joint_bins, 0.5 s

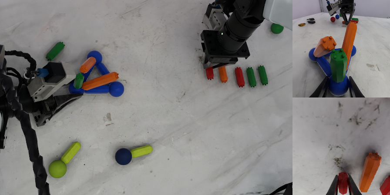R joints 15 119 88 -63 -2 15, 355 -202 21, -10 1 -100, 1 -100 -1, 17. L joints -7 116 22 66 62 26, 291 120 24, 30 -92 -24, -95 -31 1, 33. Camera 3 201 728, 34 -30 -89, -11 -95 27

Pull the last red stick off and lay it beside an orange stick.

128 128 127 130 128 127 0 128 128 128 128 128 128 0
